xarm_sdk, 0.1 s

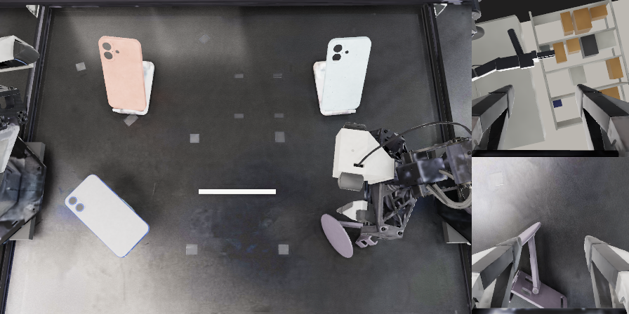R -28 -171 139, 1 43 -90, 99 -13 -5, 49. L -68 284 360, -85 -10 -51, -3 -97 23, 49. Camera -160 -7 805, 28 1 -96, 0 -100 -1
right.set_servo_cartesian([-27.7, -171.1, 138.5, -176.6, -25.3, 80.8])
right.set_gripper_position(701)
left.set_servo_cartesian([-68.4, 284.2, 360.1, 155.4, 55.8, -22.3])
left.set_gripper_position(699)

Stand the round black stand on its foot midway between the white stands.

right.set_servo_cartesian([-39.8, -197.5, 125.2, -178.3, -18.6, 83.7])
right.set_gripper_position(709)
left.set_servo_cartesian([-68.3, 284.4, 360.2, 155.4, 55.8, -22.3])
left.set_gripper_position(709)
